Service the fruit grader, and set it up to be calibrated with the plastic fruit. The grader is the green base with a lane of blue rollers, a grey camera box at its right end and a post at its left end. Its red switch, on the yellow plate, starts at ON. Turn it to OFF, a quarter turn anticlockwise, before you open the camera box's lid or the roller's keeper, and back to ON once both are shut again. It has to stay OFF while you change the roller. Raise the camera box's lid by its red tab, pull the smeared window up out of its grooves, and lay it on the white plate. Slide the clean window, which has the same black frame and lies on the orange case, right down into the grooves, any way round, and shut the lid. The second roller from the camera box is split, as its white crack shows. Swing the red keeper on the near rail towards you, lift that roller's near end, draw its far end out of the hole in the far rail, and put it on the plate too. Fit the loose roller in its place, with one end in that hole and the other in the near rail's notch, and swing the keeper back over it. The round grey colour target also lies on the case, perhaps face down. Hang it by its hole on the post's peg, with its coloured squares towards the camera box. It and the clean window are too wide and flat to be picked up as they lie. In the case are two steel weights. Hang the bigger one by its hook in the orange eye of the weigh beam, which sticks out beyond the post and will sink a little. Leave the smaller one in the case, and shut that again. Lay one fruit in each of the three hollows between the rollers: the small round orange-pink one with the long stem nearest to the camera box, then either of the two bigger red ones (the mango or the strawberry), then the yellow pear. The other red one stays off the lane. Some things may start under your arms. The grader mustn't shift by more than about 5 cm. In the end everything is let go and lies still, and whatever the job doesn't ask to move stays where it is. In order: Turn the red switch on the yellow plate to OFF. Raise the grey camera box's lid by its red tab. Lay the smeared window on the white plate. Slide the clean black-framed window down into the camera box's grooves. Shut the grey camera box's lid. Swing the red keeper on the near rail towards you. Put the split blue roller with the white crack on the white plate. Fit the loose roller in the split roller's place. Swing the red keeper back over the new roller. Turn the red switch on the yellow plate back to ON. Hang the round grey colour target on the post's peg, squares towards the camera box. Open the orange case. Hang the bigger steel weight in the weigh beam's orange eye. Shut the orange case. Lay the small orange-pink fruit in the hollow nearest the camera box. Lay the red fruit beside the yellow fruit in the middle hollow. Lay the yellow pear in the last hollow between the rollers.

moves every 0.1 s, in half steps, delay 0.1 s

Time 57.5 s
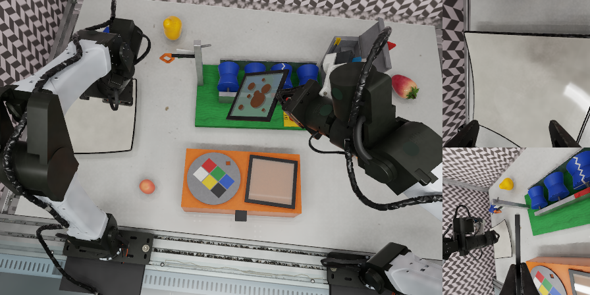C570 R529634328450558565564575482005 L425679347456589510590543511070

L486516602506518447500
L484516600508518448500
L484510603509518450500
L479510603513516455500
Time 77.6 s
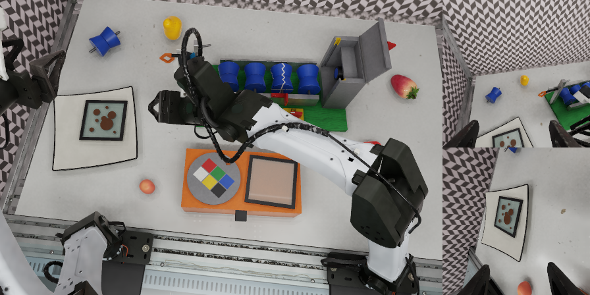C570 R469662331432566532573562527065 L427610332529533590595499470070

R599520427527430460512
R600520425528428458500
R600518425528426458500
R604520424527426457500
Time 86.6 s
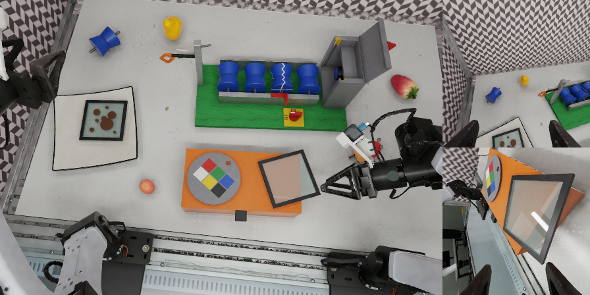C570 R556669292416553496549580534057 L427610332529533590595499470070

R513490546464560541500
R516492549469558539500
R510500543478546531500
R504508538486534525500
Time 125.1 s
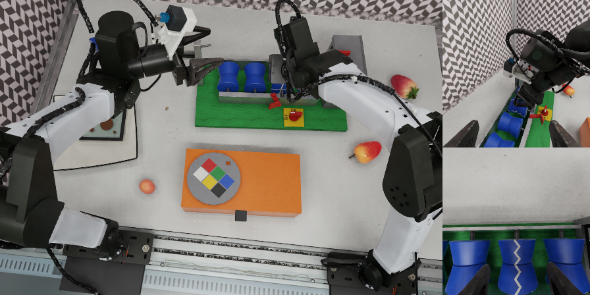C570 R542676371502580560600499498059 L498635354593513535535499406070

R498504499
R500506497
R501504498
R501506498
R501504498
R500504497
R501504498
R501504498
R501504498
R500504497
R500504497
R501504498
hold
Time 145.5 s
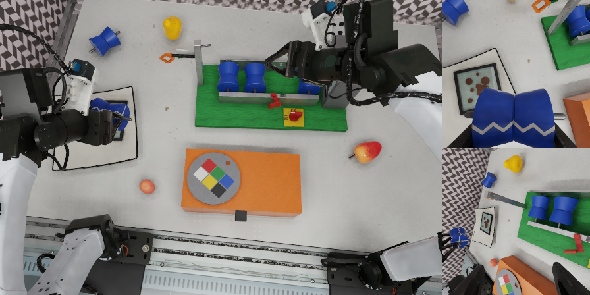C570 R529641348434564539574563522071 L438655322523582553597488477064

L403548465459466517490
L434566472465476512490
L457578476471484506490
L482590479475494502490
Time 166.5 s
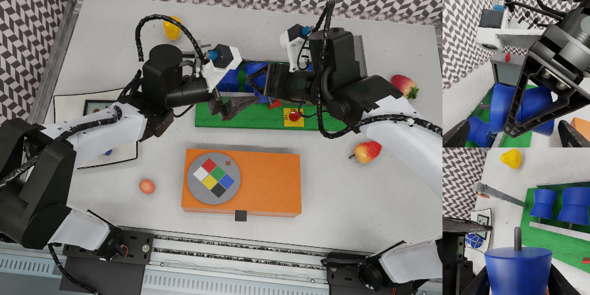C570 R520652346435562544575563521056 L515645342594518529530500405088

R549540517486512461490 L439508460492510503500
R560546529484514449490 L438502462493508502500
R565556541483516443490 L438498467495506503500
R569574539479516439490 L461506474495506503500
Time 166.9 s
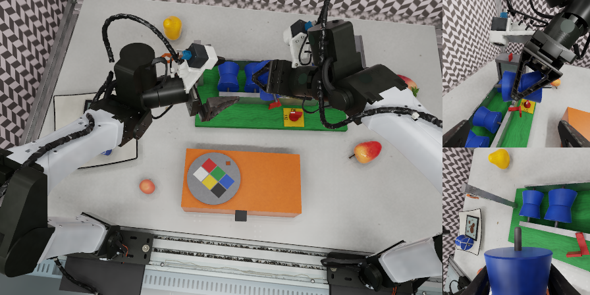C570 R524652348445571545583554517056 L505641339594518530531501405088

R573582532476516436490 L483520477492508503500
R574578530474516435490 L499532480489508504500
R576572529476516436490 L500534484489508504500
R571572531476514439490 L499532486490506502500
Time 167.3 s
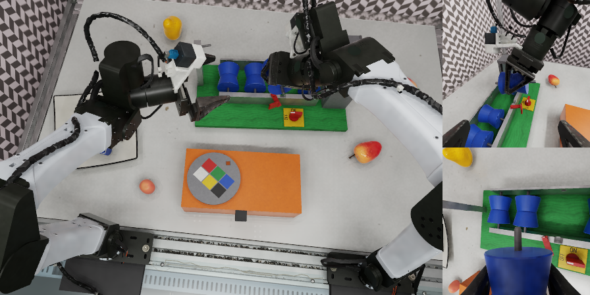C570 R531659354468585542594532508056 L501639338594517530530503405088

R568578528473514442490 L499530486490506502500
R560584523473512449490 L499526489490504502500
R554588518472510459490 L500516494494502500500
R546590508470506468490 L500510500
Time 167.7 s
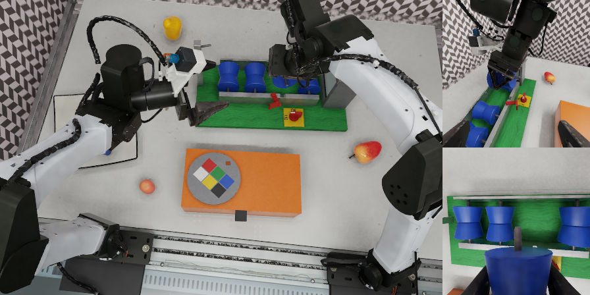C570 R537666361488592537599512501056 L501641336594519527528500404088

R537588506471504475490 L499508502
R531582504475504480490 L500504503
R526578501478502483490
R524568503481502486490
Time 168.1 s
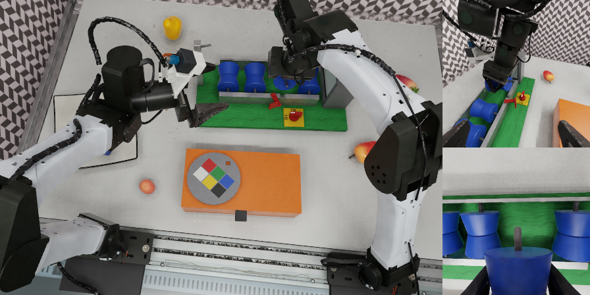C570 R540675364495596529600505499056 L501643336594520527528498404088

R522558506482502487490 L500496503
R522554506484502488490 L500496503
R521554503485502490490
R521550494485502490490
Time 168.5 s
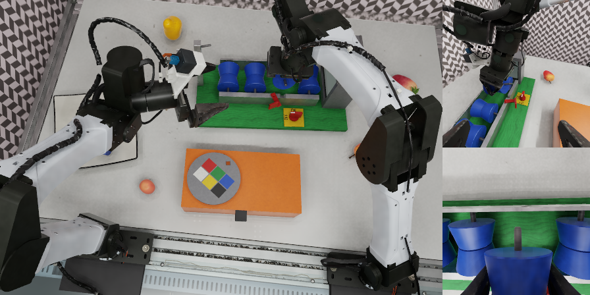C570 R540679367496596527600504499056 L501643336594520527528499404088

R519546490485502490490
R518540489485502490490
R515538489488500489490
R516538488488500489490
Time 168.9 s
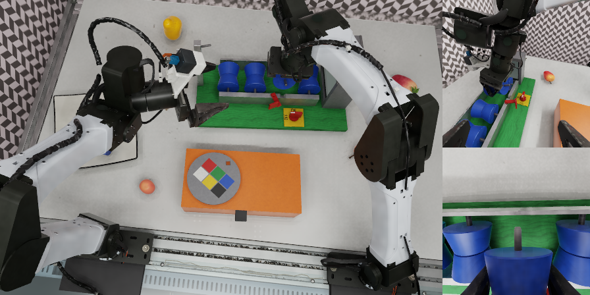C570 R540680368497596526600504499056 L501643336594519527528499404088

R517538486485502490490
R517536486487502491490
R515526489489502491490
R512508492497502495490
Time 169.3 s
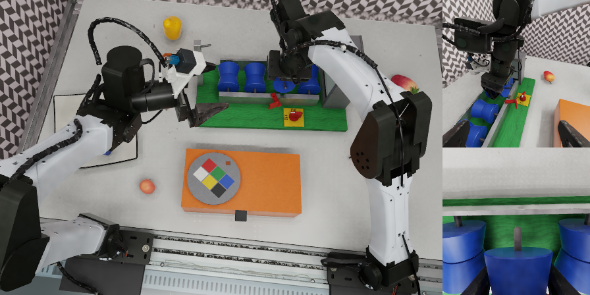C570 R541685367499598521600501499056 L501643336594519527528499404088

R507496498
R503494500
R502494501
R500494500
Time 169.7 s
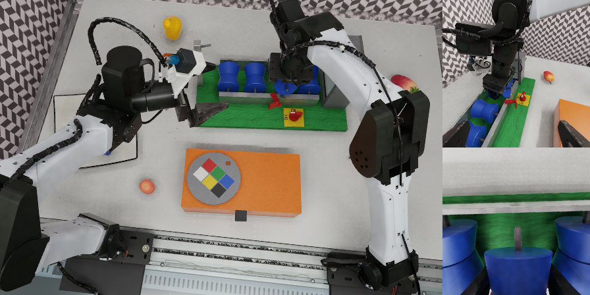C570 R543686366501598520600499498056 L501643336594519527528499404088

R500496500
R500496500
R500496500
R499492502
R497490503
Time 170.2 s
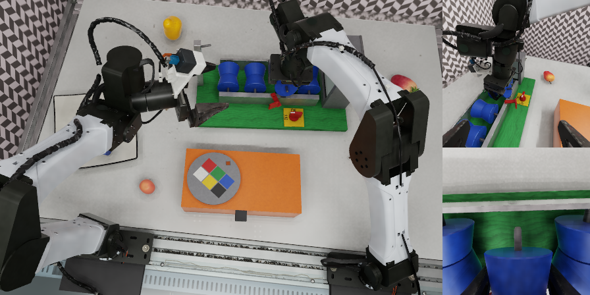C570 R543687365502598519600498498056 L501643336594519527528499404088

R497490503
R496488505
R497488503
R497488503
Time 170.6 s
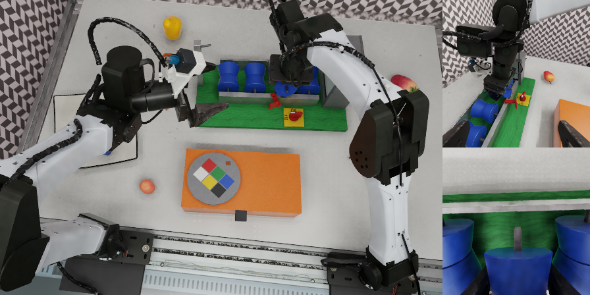C570 R543687366502598519600499498056 L501643336594519527528499404088

R497490503
R499494502
hold
hold
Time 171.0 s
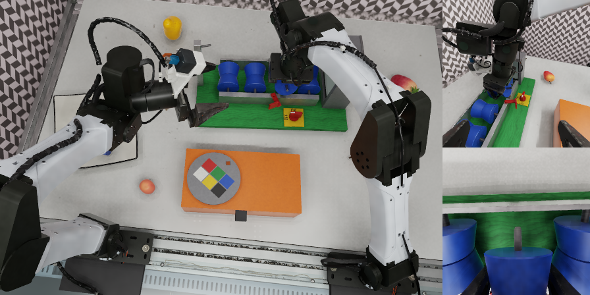C570 R543686366501598521600499498056 L501643336594519527528499404088

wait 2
R499502504
R498506506
R495506512
R494508516
R495510514
R499524504494500498490
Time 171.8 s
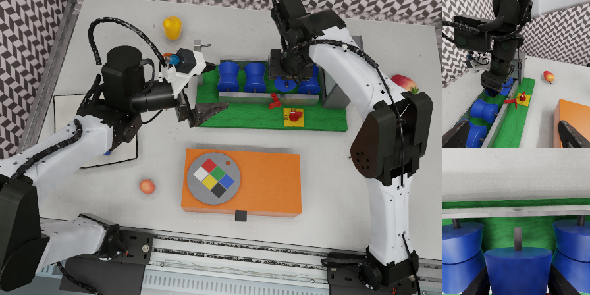C570 R542683368500597524600501498056 L501643336594519527528499404088

R502536494488500495490
R502538494488500495490
R503540497488500495490
R503544500488500495490
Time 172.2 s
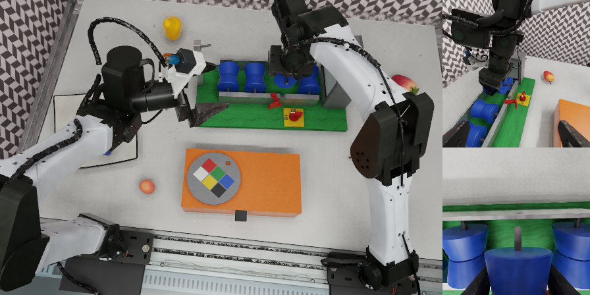C570 R541681369499597525600501498056 L501643336594519527528499404088

R506544500488500495490
R504534501490500496490
R505528504494500498490
R503526505494498498490
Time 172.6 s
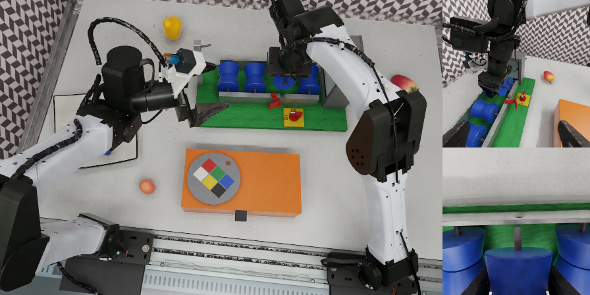C570 R541684370500597523600500498056 L501643336594519527528499404088

R503530505494498498490
R502530507494498498490
R503530503493498496490
R503528500493498496490
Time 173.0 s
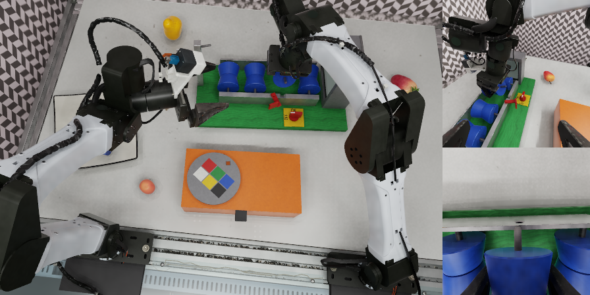C570 R541684371500597524600501497056 L501643336594519527528499404088

R503528497493498496490
R504528495493498496490
R504528495493498496490
R504528495493498496490
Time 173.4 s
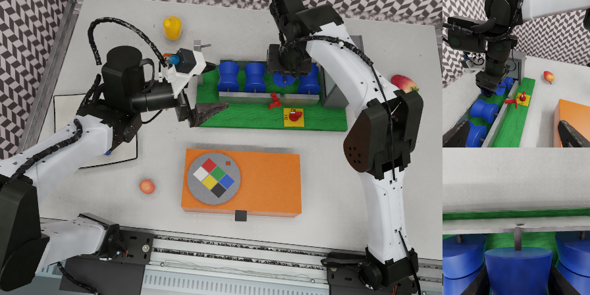C570 R541684372500597524600501497056 L501643336594519527528499404088

R504528493493498496490
R505526491491498498490
R505522488491500498490
R503522487491500498490
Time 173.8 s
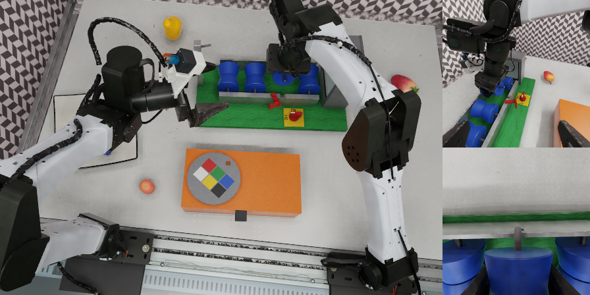C570 R541685373500597524600500498056 L501643336594519527528499404088

R502518486491500498490
R502518486491500498490
R502516486493500499490
R502514486493500499490
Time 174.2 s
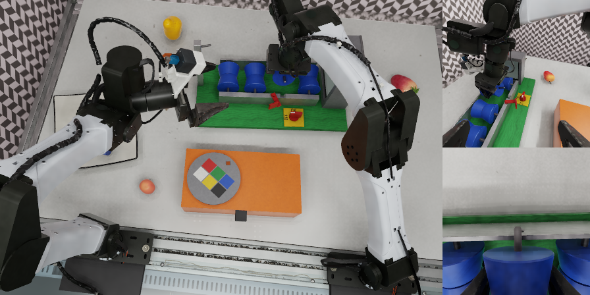C570 R542686373501597524600500498056 L501642336594519527528499404088

R502510489494500500490
R502508489
R501506490
R501502493
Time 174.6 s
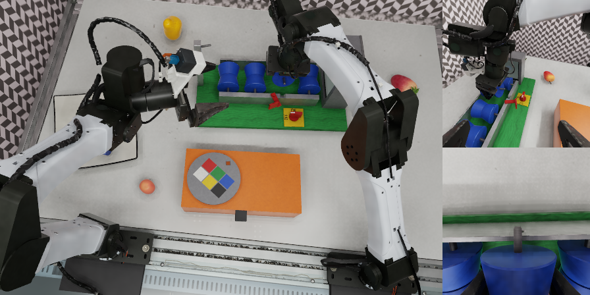C570 R542687372501597523600500498056 L501642336594519527528499404088

R501498496
R501494496
R501494496
R501494496
R503496497
R503494497
R503496497
R501496498
R501494498
R501494498
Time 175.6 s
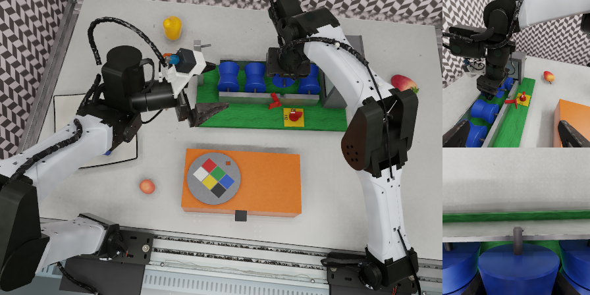C570 R542688371501598521600499498056 L501642336594519527528499404088

R497494503
R496494507
R495492509
R495492509
R497488503502500501490
R497482497500498500490
R494478495
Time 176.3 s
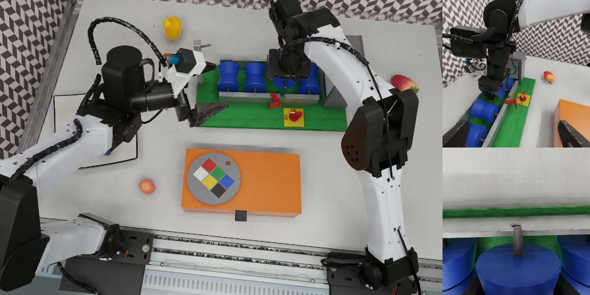C570 R542688370502598519600499498056 L501642336594519527528499404088

R490474496
R484474500507498504490
R483474507513498506490
R485476505513498506490
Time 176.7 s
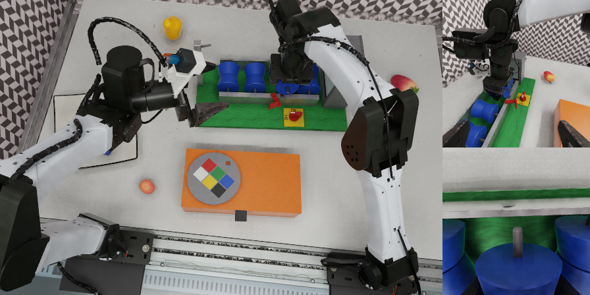C570 R544689365503599512600497499056 L501642336594519527528499404088

R484478497512498505490
R482484503512498505490
R482492503510498504490
R485498511510500504490
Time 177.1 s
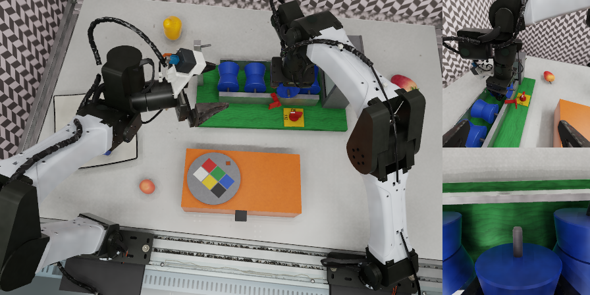C570 R544689363503599512600497499056 L501642336594519527528499404088

R488506514507500504490
R487512515506500502490
R487518515506500502490
R487522518506500502490
R487524521506500502490
R489526522506500502490
R489528525506500502490
R487528524506500502490
R485528524506500502490
R485528524506500502490
R485528524506500502490
R486528525506500502490
R485528524506500502490
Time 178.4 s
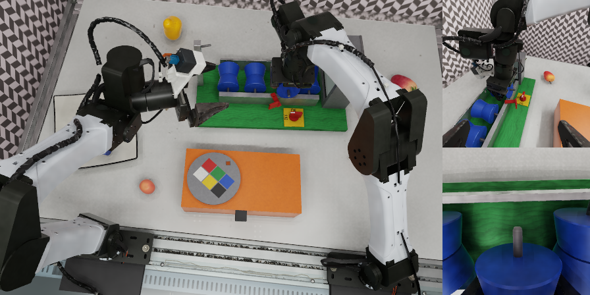C570 R544689363503599513600498499055 L501642336594519527528499404088

R487528524506500502490
R487528524507500504490
R487528524506500502490
R487528524506500502490
R487528524506500502490
R487528524507500504490
